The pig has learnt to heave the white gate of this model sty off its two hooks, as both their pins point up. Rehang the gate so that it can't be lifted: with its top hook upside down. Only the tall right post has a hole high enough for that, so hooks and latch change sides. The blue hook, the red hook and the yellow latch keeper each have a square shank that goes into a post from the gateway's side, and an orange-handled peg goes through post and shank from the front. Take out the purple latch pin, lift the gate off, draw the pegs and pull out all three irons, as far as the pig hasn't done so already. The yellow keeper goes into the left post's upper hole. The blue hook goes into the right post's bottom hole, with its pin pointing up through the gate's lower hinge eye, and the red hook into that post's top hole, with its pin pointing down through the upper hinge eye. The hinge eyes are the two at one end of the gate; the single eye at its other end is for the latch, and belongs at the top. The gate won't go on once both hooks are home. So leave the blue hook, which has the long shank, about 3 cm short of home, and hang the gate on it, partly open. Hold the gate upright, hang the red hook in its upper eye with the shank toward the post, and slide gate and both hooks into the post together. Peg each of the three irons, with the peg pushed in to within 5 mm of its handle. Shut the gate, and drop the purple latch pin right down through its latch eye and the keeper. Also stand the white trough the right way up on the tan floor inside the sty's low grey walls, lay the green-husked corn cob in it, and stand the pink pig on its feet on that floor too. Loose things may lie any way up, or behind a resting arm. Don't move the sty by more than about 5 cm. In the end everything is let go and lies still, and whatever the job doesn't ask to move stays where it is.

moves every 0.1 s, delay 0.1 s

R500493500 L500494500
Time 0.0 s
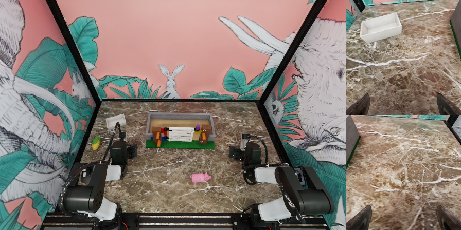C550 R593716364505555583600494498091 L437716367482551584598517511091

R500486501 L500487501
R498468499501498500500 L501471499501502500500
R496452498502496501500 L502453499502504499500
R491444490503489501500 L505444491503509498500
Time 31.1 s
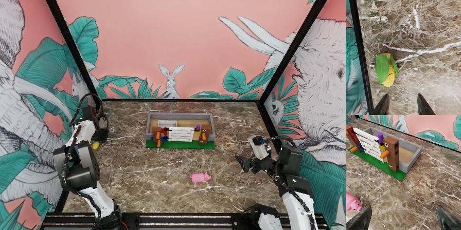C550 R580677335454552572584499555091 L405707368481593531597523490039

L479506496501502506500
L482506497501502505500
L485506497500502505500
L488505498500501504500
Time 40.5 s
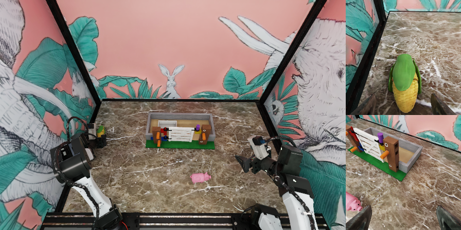C550 R580677335454552572584499555091 L395720385493547588600505505074

L500498513
L500497513
L500498513
L499498513
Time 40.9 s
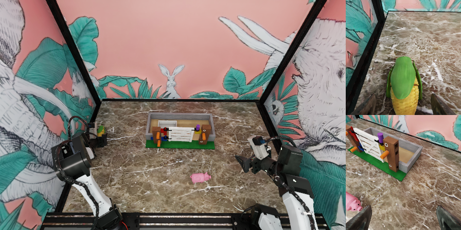C550 R580677335454552572584499555091 L395721387494547588600505504074

L499498512
L498498512
L498499513
L498499513
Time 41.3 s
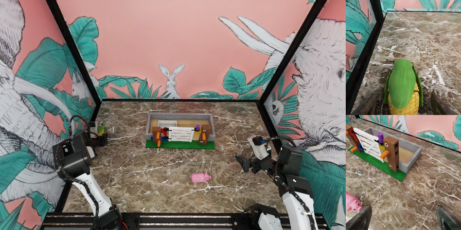C550 R580677335454552572584499555091 L395722390495547588600505503074

L498498511
L498497510
L498496508
L498496508
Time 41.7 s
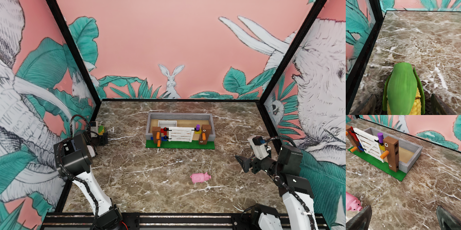C550 R580677335454552572584499555091 L395723391495547588600505503074

L499496506
L499496506
L499495506
L499495506
L499495506
L499495506
L499495506
L499496505
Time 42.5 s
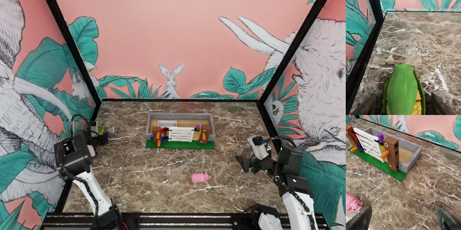C550 R580677335454552572584499555091 L395722392494546588600505504074

L498498503
L498499501
hold
hold
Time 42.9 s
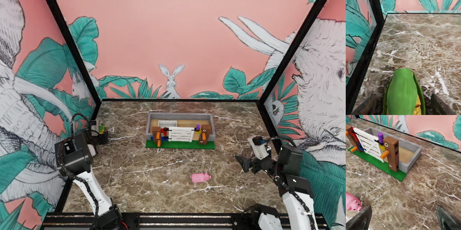C550 R580677335454552572584499555091 L395722393493546589600506504074

L499500500500499500460
L499499500500499500460
L499499501500500500460
L500500500500500500460
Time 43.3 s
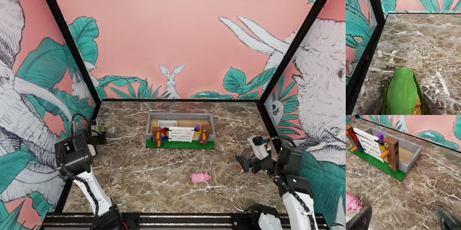C550 R580677335454552572584499555091 L395722393493546589600506505050

L500499500500500500460
L500500500500500500460
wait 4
L500494500
L500489500
L504477501500502500490
L508466502500504500490
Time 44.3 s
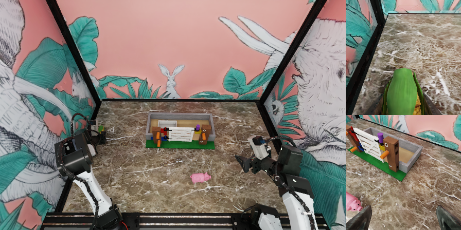C550 R580677335454552572584499555091 L395722393493547588600506505050

L520457504501510500490
L532453506502516500490
L544462506501521500490
L550471504499524500490
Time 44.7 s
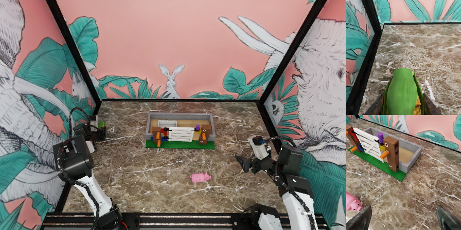C550 R580677335454552572584499555091 L401710395501545590600506496050

L544480501498521500490
L544480499499522500490
L545476499500523500490
L541475500501521500490
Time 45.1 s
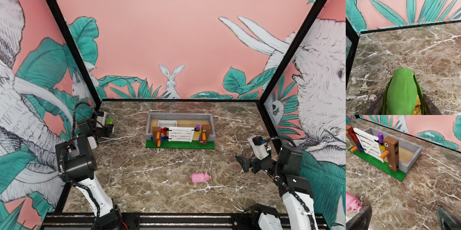C550 R580677335454552572584499555091 L413707397518547586597506477050

L544471501501522500490
L546471499501523499490
L542473498501521499490
L544473497501522499490
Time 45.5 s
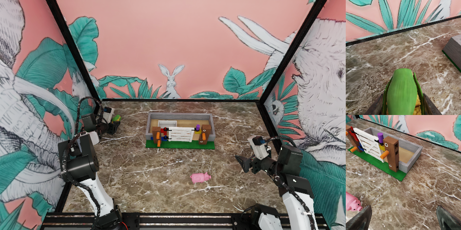C550 R580677335454552572584499555091 L424702399534546582591506459050

L546473496501524499490
L542474495501522499490
L544476495500523498490
L546481493498523498490
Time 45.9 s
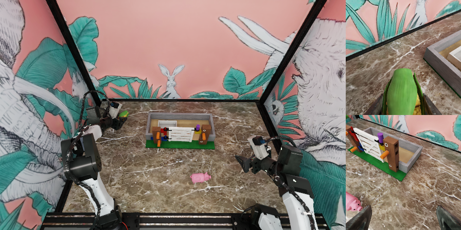C550 R580677335454552572584499555091 L435695402548545575582509443050

L541485492498521498490
L544489492497522497490
L545495490495523497490
L540497490494521497490
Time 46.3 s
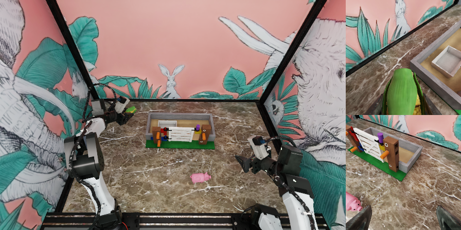C550 R580677335454552572584499555091 L447688404561544566569511429050

L544500489495523497490
L547504486495524497490
L542506486495521496490
L543512484494521496490
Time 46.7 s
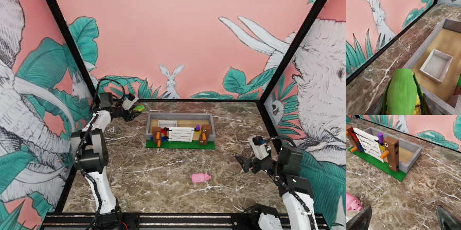C550 R580677335454552572584499555091 L459688405572545553554512416050

L543515483495521496490
L541515485495521496490
L543518484495522496490
L544518484495522496490
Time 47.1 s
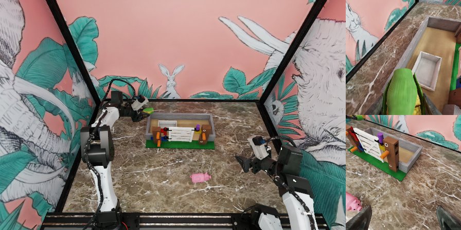C550 R580677335454552572584499555091 L471693405580546538538511408050

L542516483495521496490
L543517481495521496490
L542517481495521496490
L538515481494520495490
